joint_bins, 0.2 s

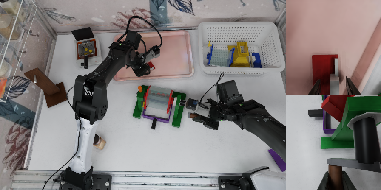R joints 19 81 42 -28 -30 -52, 249 -131 84, 14 58 -80, 97 -24 0, 20. L joints -19 143 120 -49 16 39, 507 76 25, 18 -36 -91, -87 -49 2, 40. Camera -11 7 905, 40 8 -91, 2 -100 -8

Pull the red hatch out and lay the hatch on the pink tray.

125 135 129 132 127 125 0 128 128 128 128 128 128 108
